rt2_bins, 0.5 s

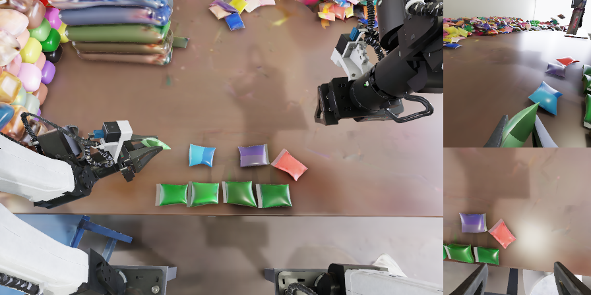R 303 -214 184, 21 5 -98, 13 -99 -2, 71. L 296 157 61, 49 -86 -14, -87 -50 4, 25. Camera 55 1 565, 42 0 -91, 2 -100 0

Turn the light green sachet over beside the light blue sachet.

0 128 128 128 128 128 128 62 128 128 118 132 112 124 197
